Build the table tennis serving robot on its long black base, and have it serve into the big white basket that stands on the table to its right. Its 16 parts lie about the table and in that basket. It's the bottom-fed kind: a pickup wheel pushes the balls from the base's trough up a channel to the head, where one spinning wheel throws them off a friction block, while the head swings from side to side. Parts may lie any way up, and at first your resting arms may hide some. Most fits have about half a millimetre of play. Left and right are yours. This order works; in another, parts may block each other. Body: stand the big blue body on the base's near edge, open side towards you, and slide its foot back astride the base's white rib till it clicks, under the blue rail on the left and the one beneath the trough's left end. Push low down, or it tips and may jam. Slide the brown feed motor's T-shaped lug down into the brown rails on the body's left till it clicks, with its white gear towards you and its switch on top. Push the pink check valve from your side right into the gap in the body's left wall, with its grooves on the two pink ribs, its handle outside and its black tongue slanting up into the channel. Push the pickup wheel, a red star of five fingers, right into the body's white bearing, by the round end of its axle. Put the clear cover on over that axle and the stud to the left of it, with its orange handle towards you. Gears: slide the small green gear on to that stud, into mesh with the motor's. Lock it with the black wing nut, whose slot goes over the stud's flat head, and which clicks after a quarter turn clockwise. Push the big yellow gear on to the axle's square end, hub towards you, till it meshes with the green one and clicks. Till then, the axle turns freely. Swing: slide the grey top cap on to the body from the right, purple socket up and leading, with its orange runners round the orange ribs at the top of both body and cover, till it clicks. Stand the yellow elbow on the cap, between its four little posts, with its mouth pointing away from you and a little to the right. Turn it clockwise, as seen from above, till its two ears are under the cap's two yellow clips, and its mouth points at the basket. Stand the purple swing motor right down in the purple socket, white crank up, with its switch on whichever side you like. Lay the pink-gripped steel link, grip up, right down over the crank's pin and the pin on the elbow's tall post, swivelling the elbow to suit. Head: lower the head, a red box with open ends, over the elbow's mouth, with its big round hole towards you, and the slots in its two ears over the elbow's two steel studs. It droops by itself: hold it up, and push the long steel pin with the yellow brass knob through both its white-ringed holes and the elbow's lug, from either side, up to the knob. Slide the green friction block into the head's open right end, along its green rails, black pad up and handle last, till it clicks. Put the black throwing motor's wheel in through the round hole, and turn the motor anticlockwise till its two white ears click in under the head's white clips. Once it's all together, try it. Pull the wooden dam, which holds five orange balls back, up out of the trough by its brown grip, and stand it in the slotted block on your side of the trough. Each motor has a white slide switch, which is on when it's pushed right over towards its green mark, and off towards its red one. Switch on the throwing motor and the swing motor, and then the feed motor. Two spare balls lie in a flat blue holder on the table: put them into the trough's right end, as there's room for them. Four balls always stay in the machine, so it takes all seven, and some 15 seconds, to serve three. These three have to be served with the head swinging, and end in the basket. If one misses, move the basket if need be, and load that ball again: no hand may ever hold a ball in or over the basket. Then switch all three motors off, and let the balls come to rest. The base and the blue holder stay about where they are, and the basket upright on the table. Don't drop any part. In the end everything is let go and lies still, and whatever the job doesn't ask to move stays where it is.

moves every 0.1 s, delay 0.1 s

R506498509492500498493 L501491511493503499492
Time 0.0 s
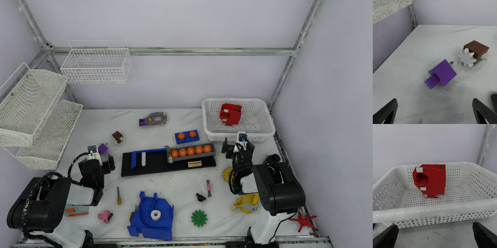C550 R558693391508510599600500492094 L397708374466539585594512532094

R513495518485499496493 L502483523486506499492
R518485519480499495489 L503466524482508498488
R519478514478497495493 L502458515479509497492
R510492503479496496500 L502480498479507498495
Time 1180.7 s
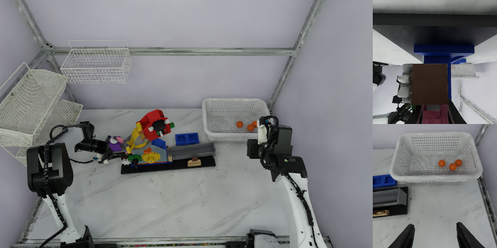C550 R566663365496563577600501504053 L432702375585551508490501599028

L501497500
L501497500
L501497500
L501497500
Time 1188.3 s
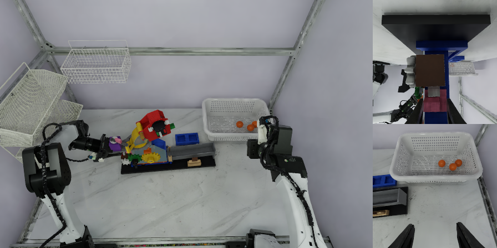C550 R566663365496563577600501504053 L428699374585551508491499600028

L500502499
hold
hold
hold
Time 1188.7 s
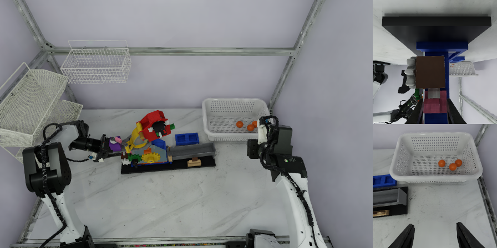C550 R566663365496563577600501504053 L428699374585551508491500600028

hold
hold
hold
hold
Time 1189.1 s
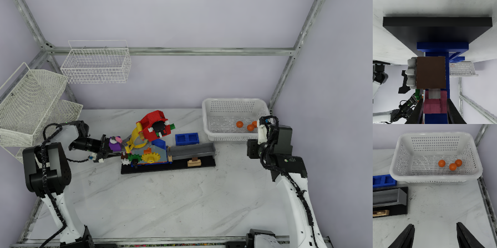C550 R566663365496563577600501504053 L428699374586551508491500600028

hold
hold
hold
hold
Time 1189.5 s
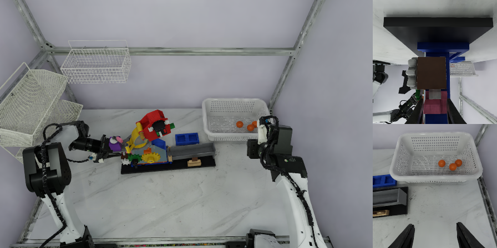C550 R566663365496563577600501504053 L428699374586551508491500600028

hold
hold
hold
hold
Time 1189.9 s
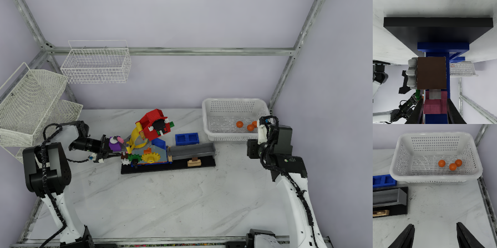C550 R566663365496563577600501504053 L428699374586551508491500600028

hold
hold
hold
hold
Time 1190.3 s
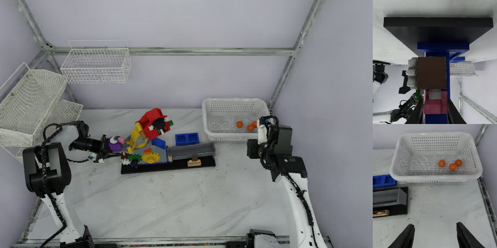C550 R566663365496563577600501504053 L428699374586551508491500600028

hold
hold
hold
L500496494495498507508
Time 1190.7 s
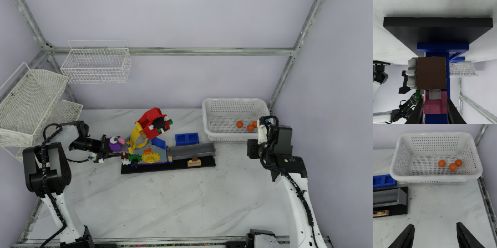C550 R566663365496563577600501504053 L428699374586551508491500600028

L500492488491497513508
L499487483488494520512
L497480479488493524508
L496473479490491525512
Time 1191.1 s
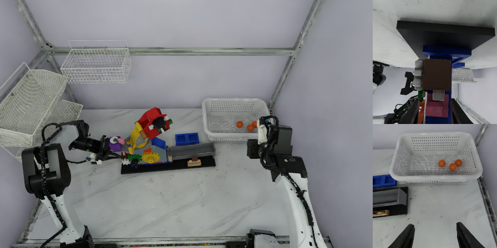C550 R566663365496563577600501504053 L427698371579561507486507599042

L492472481491489524509
L489472486495488520513
L492467489499489515508
L495462493504490511512
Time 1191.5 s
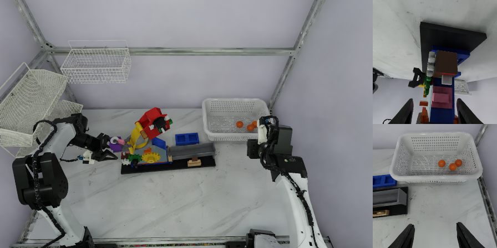C550 R566663365496563577600501504053 L425692367566574509475510596058

L494460497507491510508
L492460500509492510512
L492460501510493509508
L493459501511494509513
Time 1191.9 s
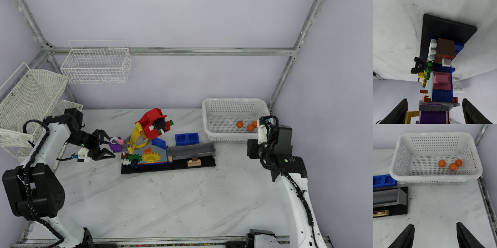C550 R566663365496563577600501504053 L423683367562577517469504595070

L493459500512494508509
L494458501513495509512
L495457501514495509508
L496453503517497511506
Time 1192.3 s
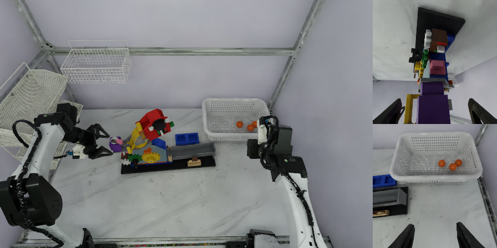C550 R566663365496563577600501504053 L422673367557578527464494593088

L498450503519498512500
L500447504522500513500
L501445504524501514500
L502443505525502515500
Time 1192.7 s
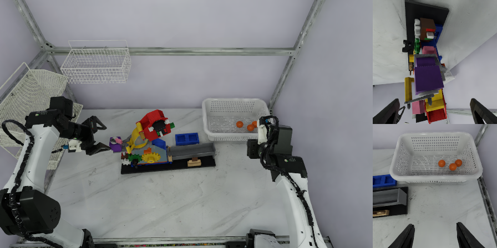C550 R566663365496563577600501504053 L423663367552577536466480592089

L502441506526502516500
L501440505527502516500
L500440503528502515500
L499439501528501515500
